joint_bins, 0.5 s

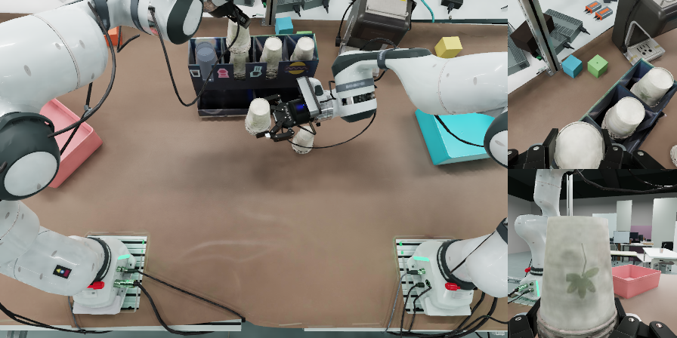R joints 22 31 17 -115 102 108 -149, 375 64 241, -29 96 0, 96 29 0, 74. L joints -19 15 -13 -101 -5 148 14, 644 108 359, 41 -38 -83, -68 -74 0, 51. Camera -34 79 1033, 32 -2 -95, 0 -100 2

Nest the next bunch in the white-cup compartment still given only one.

128 128 128 128 128 128 128 99 129 129 127 129 129 128 127 30
